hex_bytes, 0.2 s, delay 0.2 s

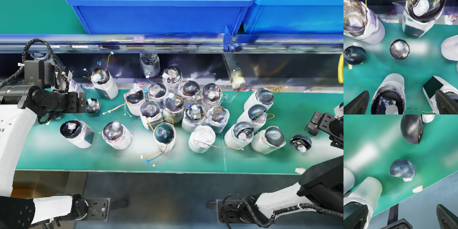R 525 667 204, 4 100 5, 81 0 -59, 93. L -350 626 309, -1 92 39, 100 1 2, 89. Camera 825, 0 92 39, 100 0 0

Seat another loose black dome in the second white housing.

80080080080080080000381B6AD89585F8167340B4
